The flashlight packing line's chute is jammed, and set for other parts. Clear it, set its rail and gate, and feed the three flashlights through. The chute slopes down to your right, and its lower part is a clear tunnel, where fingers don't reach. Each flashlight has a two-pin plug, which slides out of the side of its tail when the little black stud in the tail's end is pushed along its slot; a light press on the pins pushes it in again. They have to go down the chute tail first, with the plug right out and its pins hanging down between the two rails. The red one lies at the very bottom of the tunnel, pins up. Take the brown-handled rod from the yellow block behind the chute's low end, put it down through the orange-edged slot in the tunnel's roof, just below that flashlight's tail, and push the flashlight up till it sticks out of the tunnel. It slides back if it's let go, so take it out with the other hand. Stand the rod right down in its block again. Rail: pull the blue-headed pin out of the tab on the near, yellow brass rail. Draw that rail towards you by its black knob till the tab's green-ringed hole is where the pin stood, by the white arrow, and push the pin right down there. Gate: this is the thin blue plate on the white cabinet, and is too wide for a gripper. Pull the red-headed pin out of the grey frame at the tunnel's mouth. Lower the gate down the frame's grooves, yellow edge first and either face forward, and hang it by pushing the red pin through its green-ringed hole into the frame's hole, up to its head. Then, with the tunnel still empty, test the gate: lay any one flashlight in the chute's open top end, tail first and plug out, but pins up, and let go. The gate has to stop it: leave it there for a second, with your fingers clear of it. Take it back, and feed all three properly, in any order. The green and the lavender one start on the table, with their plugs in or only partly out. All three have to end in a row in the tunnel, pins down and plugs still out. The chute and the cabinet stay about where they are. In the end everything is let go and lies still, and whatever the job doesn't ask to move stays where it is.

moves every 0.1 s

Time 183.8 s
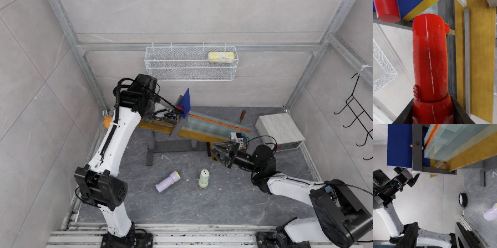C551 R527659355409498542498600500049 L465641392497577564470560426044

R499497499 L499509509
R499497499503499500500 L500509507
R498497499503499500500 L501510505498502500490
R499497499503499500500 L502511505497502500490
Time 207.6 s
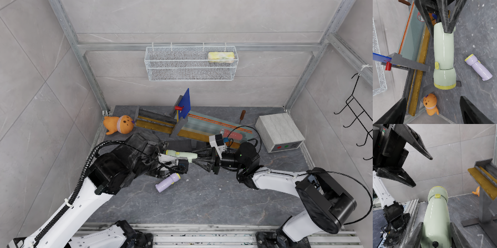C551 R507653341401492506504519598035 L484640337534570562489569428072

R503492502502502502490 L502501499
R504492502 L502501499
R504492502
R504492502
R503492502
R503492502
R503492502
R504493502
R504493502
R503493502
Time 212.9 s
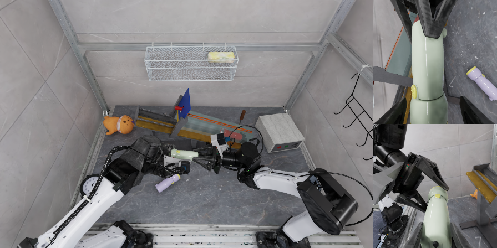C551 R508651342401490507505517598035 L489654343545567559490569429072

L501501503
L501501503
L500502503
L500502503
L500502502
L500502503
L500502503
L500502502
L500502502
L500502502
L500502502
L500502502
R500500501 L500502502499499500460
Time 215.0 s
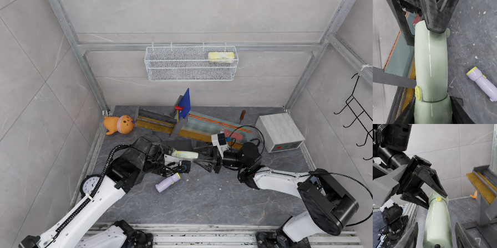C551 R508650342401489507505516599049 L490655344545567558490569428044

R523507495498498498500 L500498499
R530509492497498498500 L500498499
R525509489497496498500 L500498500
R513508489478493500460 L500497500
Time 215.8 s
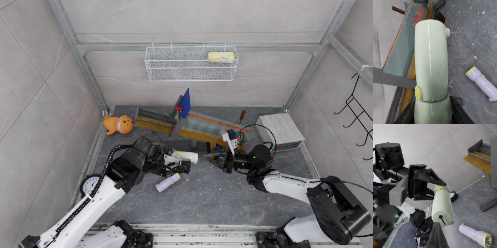C551 R518651340401490507499564577000 L490655344545568558490568428044

R500506497428490503500 L500497500
R500506498427490503500 L500497500
R500506498426490503500 L500497500
R499502502442495501500 L500497501
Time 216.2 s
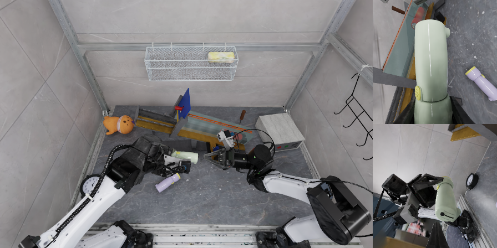C551 R518651340401490506491598520000 L490655344545568558490568428044

R499499506460499499500 L500497501
R499497508475502497500 L500497501
R499494509482503495500 L500497500
R499495509484504494500 L501497500
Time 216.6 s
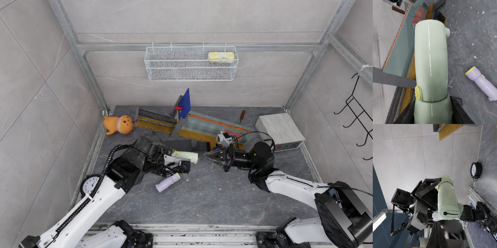C551 R518649341401493509493600494000 L489655344545568558490568428044

R500496507485504493500 L501497500
R500498506485504492500 L500497500
R499502505488503494500 L500497500
R499505504491501495500 L501497500
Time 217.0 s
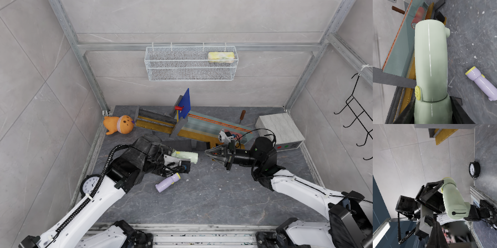C551 R519646342401499513497599483000 L489655344545568558490568428044

R498506502496500497500 L500497500
R497502500499498499500 L500497500
R497499500 L500497500
R497498500 L500497500
R497498500 L500497500
R497498500 L501497500
R497498500 L500497500
R497498500 L500497500
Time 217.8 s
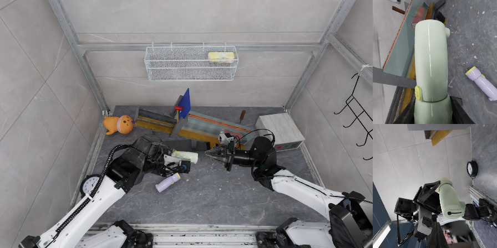C551 R519647342401501514498598481000 L489655344545568558490568428044

R497498500 L500497500
R497500501 L500497500
R498502500 L501497500
R499502500 L500498500
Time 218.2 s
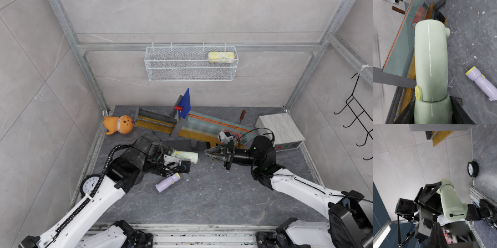C551 R519647342401500514498598481000 L489655344545568558490568428044

L500498500
L500498500
L500498500
R497503498 L500498500
R494505498501498501500 L500498500
R494504498 L501498500
R493504497 L500498500
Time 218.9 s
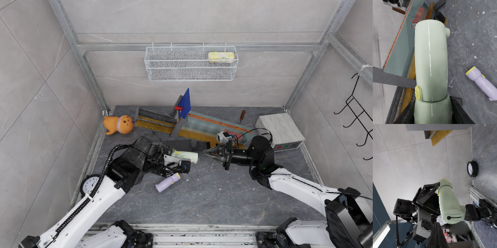C551 R517648343401500512498598481000 L489655344545568558490568428044

R493503496
R493504496
R493506497500499501500
R493507499
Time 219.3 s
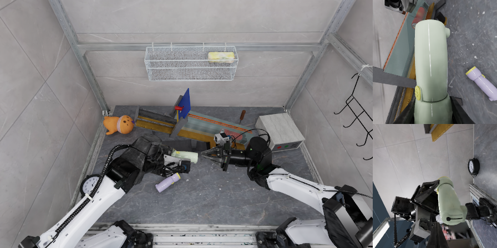C551 R515648341400499510497598483000 L489655344545568558490569428044

R494507499
R496505499
R499504500
R500504501
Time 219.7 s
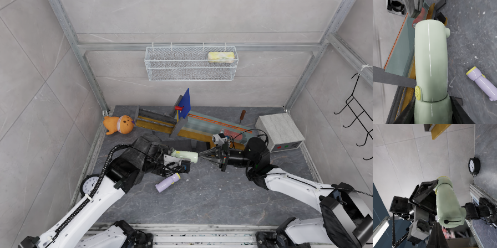C551 R514648341400499509497599483000 L489654344545568558490569428044

R500505501
R500505501
R500506501
R500506501
R500506501
R500506501
R500506501
R500506501
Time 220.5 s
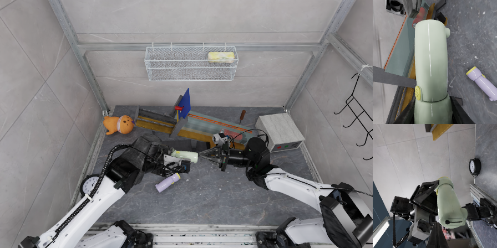C551 R514648341400498509497599484000 L489654344545568558490569428044

R500506500
R500506500
R500506500
R500506500
R500505501
R500504501
R500503501
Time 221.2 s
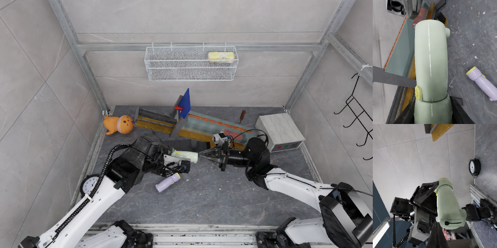C551 R514649342401498510497598483000 L489654344545568558490569428044

R500503500
R500503500
R500503500
R500503500
R500503500
R500503500
R500503500
R500502500
R500502499
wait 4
R499501500500499499500
R497500500
R495500500
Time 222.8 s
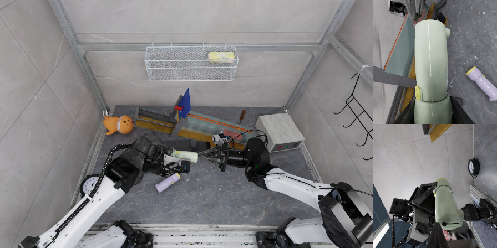C551 R514649341401499510497598482000 L489654344545568558490569428044

R494500501
R495498502
R497496503
R497495503501499500514
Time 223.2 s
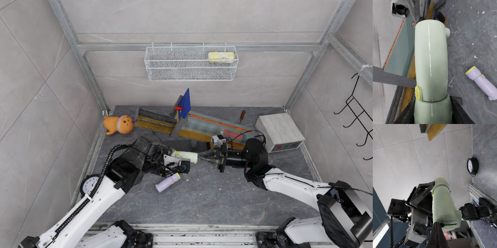C551 R513650341400500509498598481001 L489655343545568558490568428044

R496495503502499500514 L501499501
R495495503502499500524 L501499501
R494496502501499500514 L502498501
R494497502501499500521 L503498502
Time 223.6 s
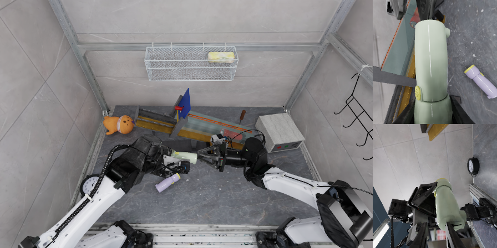C551 R512650341400500509498598481029 L488655343544569558489568427044

R494497502501500500515 L503496502
R493497502501500500522 L504495503
R493497502501500500515 L505495503502501497490
R494497502501499500521 L506494503502501497490
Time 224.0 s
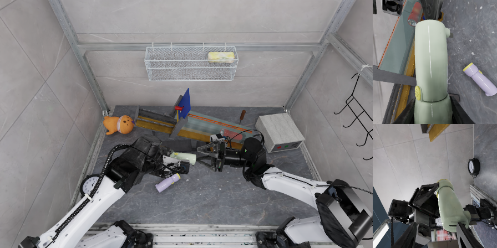C551 R511650342401499510497598481056 L488656343542570557489567427044

R495498501501499500514 L507493503503501496490
R496497501501499500508 L507493503503501496490
R496499500 L507493504503501496490
R496499500 L507493504503501496490
R496499500 L507493504503501496490
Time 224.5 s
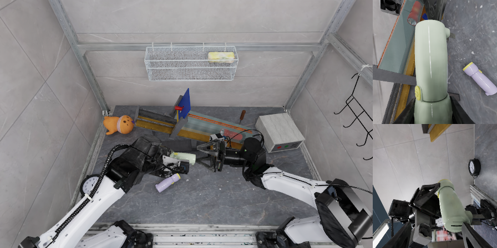C551 R511649342401499510497598482066 L487656343542570558488567427044

R496499500500499499514 L507493504503501496490
R496499500500499499514 L507493503503501496490
R497501500500499499508 L507493503502501495490
R497504499 L508492503502501495490
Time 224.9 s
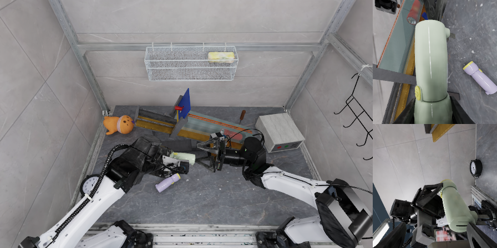C551 R511648342401498510496598483080 L487656343541571558488567427044

R497504499 L508492503502501495490
R497504499 L508492503502501495490
R500504499 L508492503502501495490
R502504499 L508492503502501495490
R504504498 L508492503502501495490
R506504498 L508493503502501495490
R509504499 L507493503502501495490
R510505498 L507494502502501496490
R513507496498498498500 L506495501501501497490
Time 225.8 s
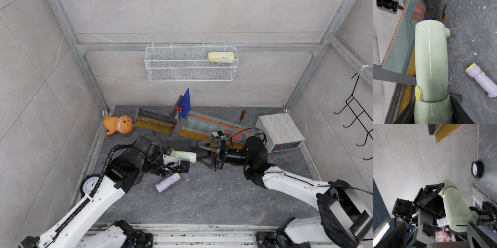C551 R512647343401496511495599485080 L488655344543569559489568428044

R514510495497498497500 L504497500
R514511494497497497500 L503498500
R514512495496498497500
R514514496496498496500 L498499501
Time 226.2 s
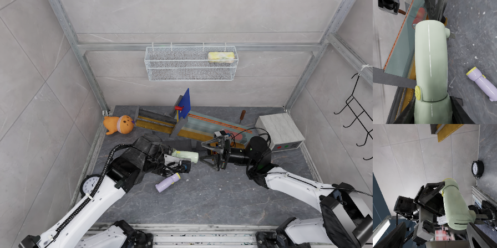C551 R515647342401497510495599485080 L490654344546566559491570429044

R514513495495498496500 L497500501
R514504495 L492506497498498504490
R511496495 L489513495496498507490
R509494495503499501500 L487516494495498508490
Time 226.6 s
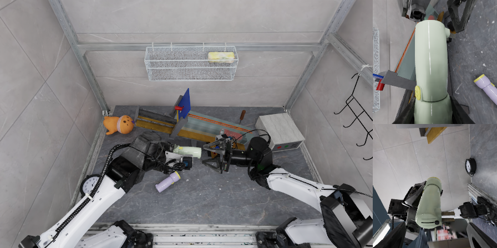C551 R517651342400501510499598480080 L493650346551561561495573431044

R507494496503499501500 L486517493495498509490
R506495496503499501500 L486518493495498509490
R506494497503499501500 L485518493495497509490
R506494497503500501500 L485518493495497509490
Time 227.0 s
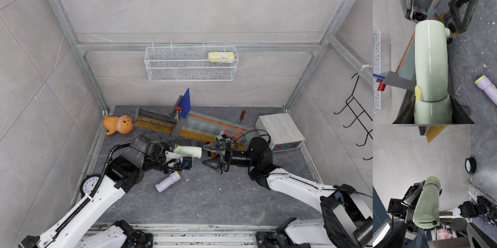C551 R517651342400501509499598479080 L493650346551560561495573432044

R506494497503500501500 L485519493494497510490
R506494497503500501500 L485520493494497510490
R506494497503500501500 L485520493494497510490
R506494497503500501500 L485520494494497510490
R506494497503500501500 L484520494494497510490
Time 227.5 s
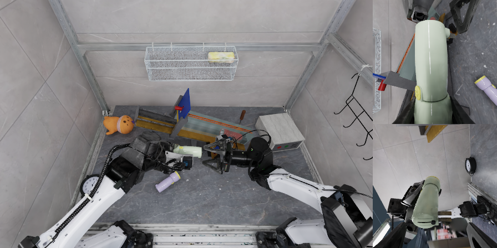C551 R518650341400501509499598480080 L493649346552560561495573432044

R506494498 L484520494494497510490
R504496499 L485520494494498510490
L485520494494498510490
L485520493494498510490
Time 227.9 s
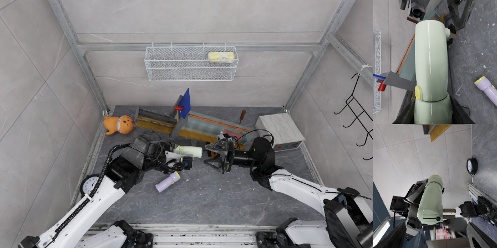C551 R519649341400500509498598482080 L493649346552560561495573432044

L485520493494497511490
L484520494495497511490
L484520494495497511490
R505506509503506500500 L478508502495496515490
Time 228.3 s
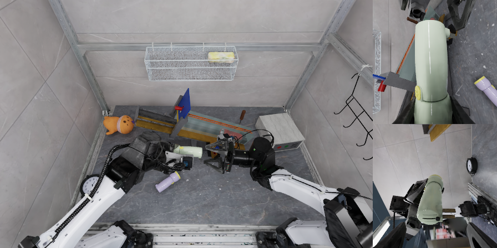C551 R519649341400500509498598482080 L493649345552560561495573432044

R509511518507512500500 L472496509495494518490
R509510520508513500500 L471496509496494519490
R510507527511518501500 L466499510495493523490
R511507532514521501500 L462506507492493526490
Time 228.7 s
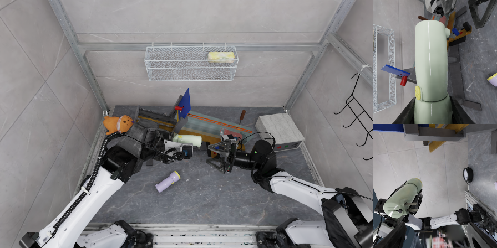C551 R522653345402500520498599488080 L492637351548558565494576436044

R510507529511518501500 L465512505490494525490
R512509532512520501500 L463510505491494526490
R514508535514522501500 L462508504490494527490
R512505528512519501500 L461502508490493528490
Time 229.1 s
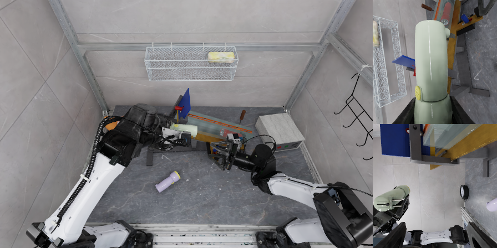C551 R525658352407499536498600497080 L488628357540562568489577437044

R509500521509513502500 L460500508491493528490
R505493513507508502500 L459506506489493528490
R503493510505505502500 L458510505488493528490
R501496507503504501500 L457519512488492529490
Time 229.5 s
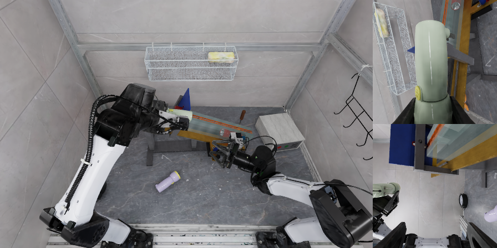C551 R527658355409497542497600503080 L483617365530563572484578439044

R501498507502504501500 L456526519488492530490
R500498506502503501500 L462533512487494527490
R500498506502503501500 L466544512487495524490
R500498505502503501500 L469552511487496522490
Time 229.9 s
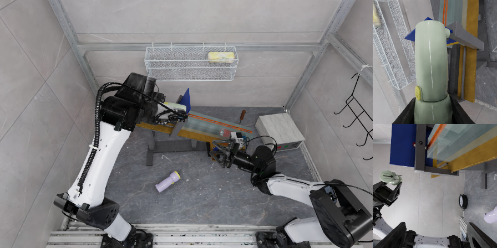C551 R527658355410496543498600503080 L478619373519567572477574437044

R500498505502503501500 L471556515488496520490
R500498505502502501500 L472556522489495518490
R500498505 L474553527489495517490
R500498505 L476547523489496515490
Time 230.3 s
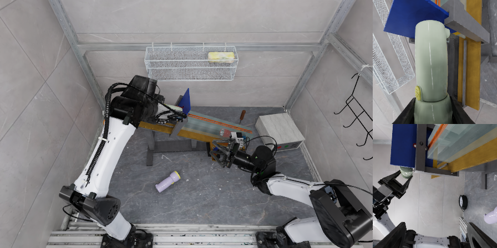C551 R527658355410496543498600503080 L475629382513569571474571435044

R500498505 L476543521488496514490
R500498505 L476539517487496513490
R499498504 L476535514486496512490
R499498504 L477532510487497511490
